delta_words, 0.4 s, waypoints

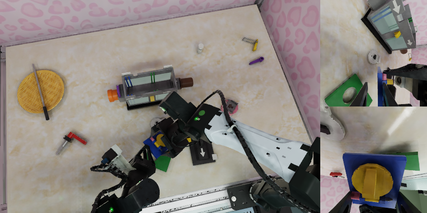R -3 684 65, -55 78 -29, 58 11 -80, 65. L -47 677 48, 17 52 83, 50 -78 38, 22. Camera 767, 0 96 28, 100 0 0

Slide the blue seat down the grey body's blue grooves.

R right 0 close 15 L right 7 up 1 away 9 tipnear 1 cw 1 tipright 2 close 1
